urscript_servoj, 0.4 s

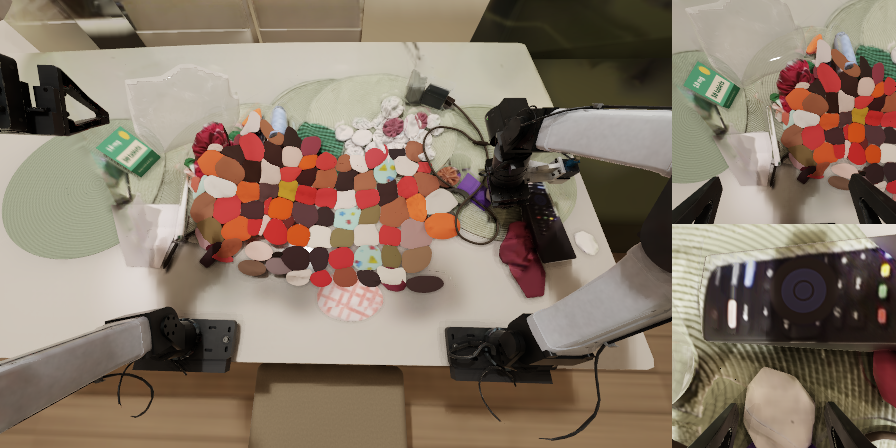R joints 0 111 67 -45 27 91, 335 -384 17, 1 -45 -89, -100 1 -2, 63. L joints 13 76 98 -83 6 12, 277 354 318, 50 0 -87, -2 -100 -1, 95. Camera 56 4 557, 34 2 -94, 3 -100 -1
servoj([0.0071, 1.9454, 1.1673, -0.7830, 0.4714, 1.5880]) # right
rq_move(84) # right
servoj([0.2250, 1.3291, 1.7152, -1.4499, 0.1117, 0.2141]) # left
rq_move(0) # left

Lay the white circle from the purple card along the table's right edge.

servoj([0.0102, 1.9757, 1.1522, -0.7504, 0.4724, 1.5908]) # right
rq_move(119) # right
